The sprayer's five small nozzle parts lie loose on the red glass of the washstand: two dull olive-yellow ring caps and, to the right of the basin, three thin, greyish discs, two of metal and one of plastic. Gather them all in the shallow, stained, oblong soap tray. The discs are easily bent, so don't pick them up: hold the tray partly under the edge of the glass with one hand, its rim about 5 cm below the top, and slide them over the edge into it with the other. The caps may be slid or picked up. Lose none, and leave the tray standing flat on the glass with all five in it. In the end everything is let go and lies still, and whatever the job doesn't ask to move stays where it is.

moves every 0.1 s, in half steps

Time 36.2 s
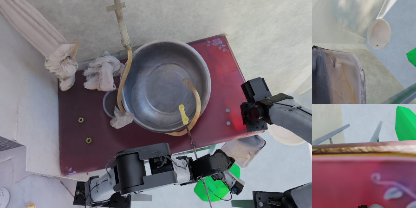C564 R558711324498598520510520402000 L543726289573564525454572449009

R507506428480500499500
R507506426476500499500
R505506430476500499500
R502506434478500501500
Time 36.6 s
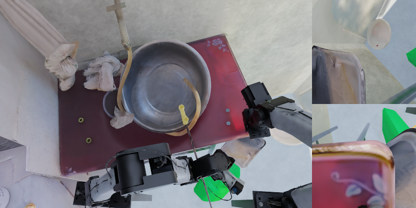C564 R559711316501599511510511401000 L543726289573564525454572449009

R502506434484500502500
R503506432487500504500
R501486444489500505500
R501466458489500505500
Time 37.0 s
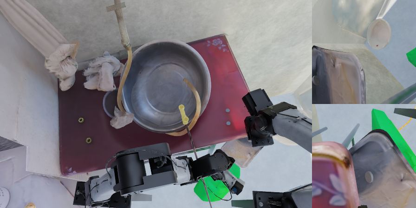C564 R561711307502600503510503401000 L543726289573564525454572449009

R475452503499490506500
R450442546513480510500
R451448556517482512500
R446466558515476510500 L492500497
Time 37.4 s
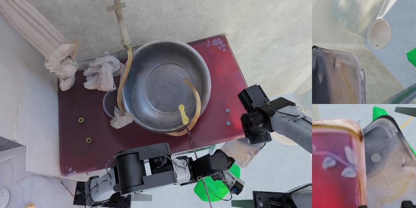C564 R556706310501600506517506402000 L543726289573564525454572449009

R442486557511470507500 L486500496
R447486552509472507500 L484500496
R446484560511470509500 L472502495
R444482559513470510500 L467500494
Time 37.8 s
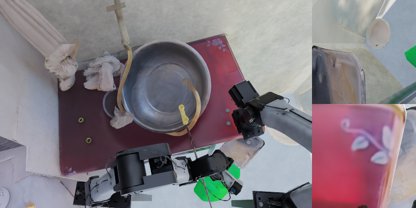C564 R550707316499600508529508405000 L541727289573564525454572448009

R442482561513470510500 L465498494
R456482543509478509500 L476490495
R462480542509480509500 L486482496
R463480540509482509500 L490476499501500494492
